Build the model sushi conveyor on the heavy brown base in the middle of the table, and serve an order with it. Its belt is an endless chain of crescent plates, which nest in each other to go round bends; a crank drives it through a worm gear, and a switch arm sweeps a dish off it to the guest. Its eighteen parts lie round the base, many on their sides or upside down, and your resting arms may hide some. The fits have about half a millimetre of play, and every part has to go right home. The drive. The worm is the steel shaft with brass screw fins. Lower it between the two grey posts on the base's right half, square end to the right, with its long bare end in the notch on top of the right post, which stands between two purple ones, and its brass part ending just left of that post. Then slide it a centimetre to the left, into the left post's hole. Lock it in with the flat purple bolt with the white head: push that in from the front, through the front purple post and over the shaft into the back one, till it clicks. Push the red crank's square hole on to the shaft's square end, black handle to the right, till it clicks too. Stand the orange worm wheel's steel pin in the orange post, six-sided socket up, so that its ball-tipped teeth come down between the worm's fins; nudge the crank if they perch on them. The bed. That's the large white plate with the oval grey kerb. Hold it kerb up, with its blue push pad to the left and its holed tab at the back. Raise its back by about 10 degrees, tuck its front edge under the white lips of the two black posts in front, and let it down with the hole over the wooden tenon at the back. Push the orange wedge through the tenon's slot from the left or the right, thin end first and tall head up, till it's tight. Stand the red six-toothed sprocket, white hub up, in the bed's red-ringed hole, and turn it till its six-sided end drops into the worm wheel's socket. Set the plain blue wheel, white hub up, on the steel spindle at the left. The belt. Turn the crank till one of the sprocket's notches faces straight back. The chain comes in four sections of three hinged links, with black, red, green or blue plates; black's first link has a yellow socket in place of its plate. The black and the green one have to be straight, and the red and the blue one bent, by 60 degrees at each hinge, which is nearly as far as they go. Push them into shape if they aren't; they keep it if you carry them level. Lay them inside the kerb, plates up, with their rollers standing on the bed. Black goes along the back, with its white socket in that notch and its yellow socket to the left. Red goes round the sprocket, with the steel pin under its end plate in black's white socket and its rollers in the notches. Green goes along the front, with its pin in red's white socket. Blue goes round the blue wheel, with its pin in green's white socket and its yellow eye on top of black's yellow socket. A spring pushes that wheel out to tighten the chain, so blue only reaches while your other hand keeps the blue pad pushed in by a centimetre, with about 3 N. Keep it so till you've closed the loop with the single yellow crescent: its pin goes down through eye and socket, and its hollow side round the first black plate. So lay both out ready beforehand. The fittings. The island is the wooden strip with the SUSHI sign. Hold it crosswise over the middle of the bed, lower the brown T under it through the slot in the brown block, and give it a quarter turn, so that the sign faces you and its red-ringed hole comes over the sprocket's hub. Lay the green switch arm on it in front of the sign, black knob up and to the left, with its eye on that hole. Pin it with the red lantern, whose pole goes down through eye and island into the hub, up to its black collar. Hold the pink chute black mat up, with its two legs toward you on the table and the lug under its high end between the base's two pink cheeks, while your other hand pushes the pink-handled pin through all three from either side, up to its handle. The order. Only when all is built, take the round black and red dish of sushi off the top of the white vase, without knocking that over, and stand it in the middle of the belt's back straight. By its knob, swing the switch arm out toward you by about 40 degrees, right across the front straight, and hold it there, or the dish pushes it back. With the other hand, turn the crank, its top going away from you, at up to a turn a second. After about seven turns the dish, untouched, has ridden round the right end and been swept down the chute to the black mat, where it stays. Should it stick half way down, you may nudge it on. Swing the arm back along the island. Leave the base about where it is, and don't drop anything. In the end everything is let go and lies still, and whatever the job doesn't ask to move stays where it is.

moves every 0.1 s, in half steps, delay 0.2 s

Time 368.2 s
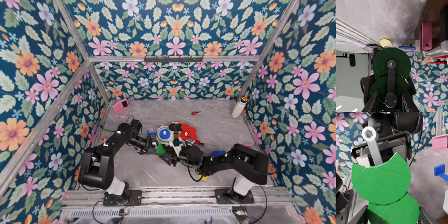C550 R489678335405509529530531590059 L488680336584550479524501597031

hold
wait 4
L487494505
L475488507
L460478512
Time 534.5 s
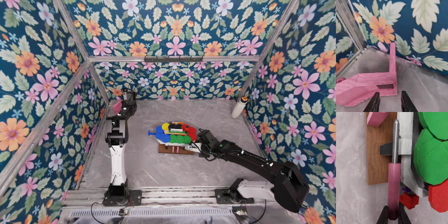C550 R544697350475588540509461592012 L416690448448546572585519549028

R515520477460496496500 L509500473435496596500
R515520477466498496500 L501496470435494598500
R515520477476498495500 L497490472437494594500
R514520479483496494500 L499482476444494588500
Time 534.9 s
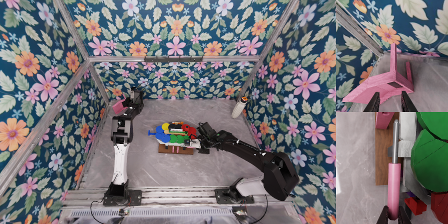C550 R544697350474594523509478597012 L418690446430536562567564538028

R512520479487496495500 L504476482451496579500
R512518481487496495500 L508476485458498574500
R510518483489496495500 L512486485461498564500
R510518485489496495500 L513492487464498556500
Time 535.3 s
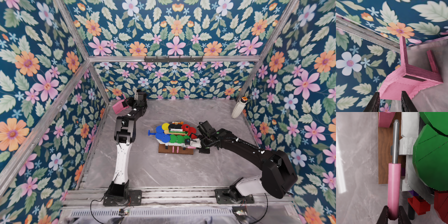C550 R544698349474594521509481598012 L417687444418519554534592521028

R510518485489496495500 L515492490469498549500
R510518485489496495500 L515490492473500541500
R510516485489496495500 L506494499480502532500
R510516485489498495500 L497500506483502524500
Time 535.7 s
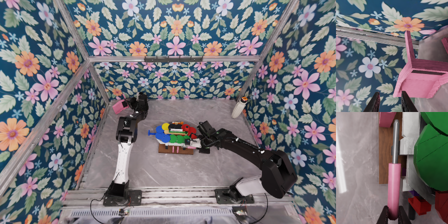C550 R544698349474594520509481598012 L416686443414505550510599507028

R510518485489498495500 L493506509488504517500
R512518485489498495500 L495506511491504511500
R512518485489496495500 L495498511495504506500
R512518485489496495500 L497492510
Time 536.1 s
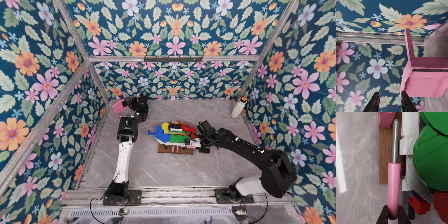C550 R544697349474594520509481598012 L416687444414501550501600500028

R510518483489496495500 L501492506
R510518483489496495500 L506498505
R510518485490498495500 L508500505
R510518485490498495500 L508500505
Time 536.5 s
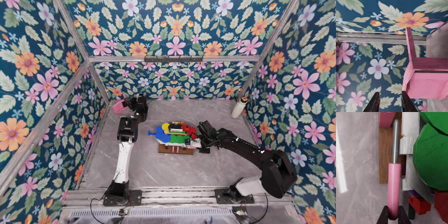C550 R544698349474594520509482598012 L415686444413500550500600501028

R510518485490498495500 L508500505
R512518485490498495500 L508500505
R512518485491498493500 L508500505498506502500
R510518485490498495500 L508500505
R510518485490498495500 L506500505
R509518487490498495500 L506502503
R510516485490498495500 L504502502
R510516485490498495500 L504502502
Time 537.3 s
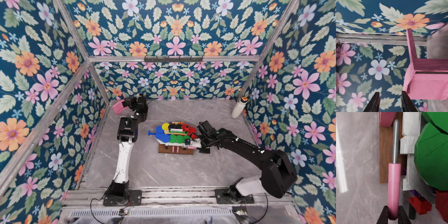C550 R544698349474595520509482598012 L415686444414499550500600501028

R509516487490498495500 L504502502
R507514487492498495500 L504502502
R507514487492498495500 L504502502
R507514487492498495500 L504502502
R509514489492498495500 L504502500
R509514489492498495500 L504502500
R509512489492498495500
R507512491494498497500
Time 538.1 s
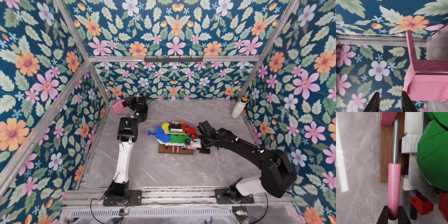C550 R545698348475595518509483598012 L415686445414499551500600500028

R507510491494498497500
R505510490494498497500
R505510490494498497500
R505510490494498497500
R505510490494498497500
R505510490494498497500
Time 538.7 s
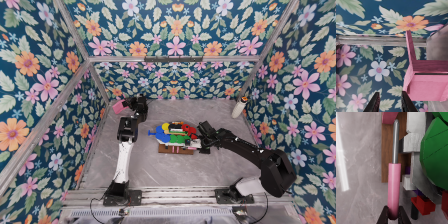C550 R545698348475595518509484598012 L415686445414500552499600500028

R505510492494498497500
R505508494
R502504496
hold
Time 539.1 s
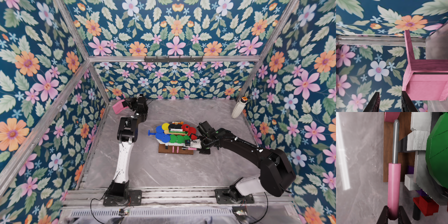C550 R545700347476596516508486599012 L415687445414500552499600500028

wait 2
L498510502
L493520505
L493532507
L493542509
L491544511
L489536511
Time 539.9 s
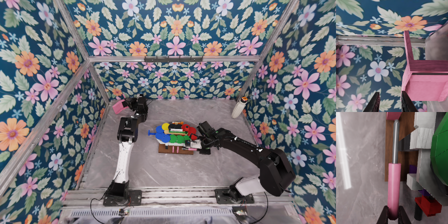C550 R545700347476596515507486599012 L415689445415500552499600499028

L489518509
L489504507506498499500
L487500505506498499500
L487502505
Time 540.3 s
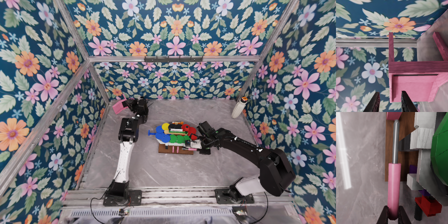C550 R545700347476596515507486599012 L415693446415501553499600498028

L488502503
L488504503
L490504503
L490504503
L490504503
L490504503
L490504503
L492506501
